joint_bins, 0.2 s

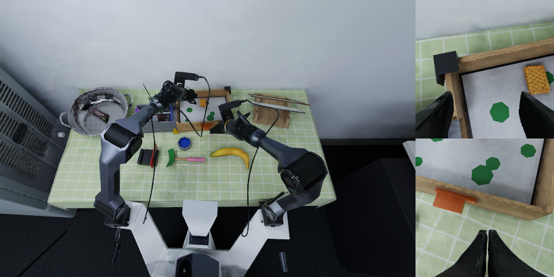R joints 34 89 -54 -18 27 27, 340 -108 133, 52 18 -83, 35 -94 1, 0. L joints -30 118 -98 17 40 -32, 497 62 143, 59 -10 -80, -15 -99 1, 57. Camera -142 -29 938, 46 -2 -89, 0 -100 2

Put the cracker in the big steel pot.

117 123 129 142 130 106 0 122 141 110 131 136 121 147
